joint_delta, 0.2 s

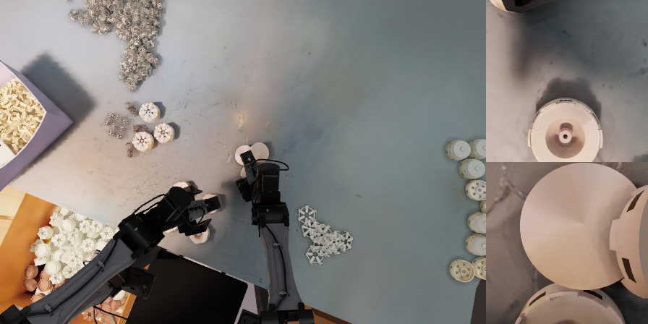R joints 24 120 81 -21 -12 -18, 439 -18 19, 35 38 -86, 70 -71 -3, 63. L joints -24 83 49 -26 15 23, 297 80 75, 33 -42 -85, -78 -63 1, 82. Camera 383 -11 897, 9 4 -99, 36 -93 0

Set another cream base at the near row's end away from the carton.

R499496502491497496488 L500500500500500500501
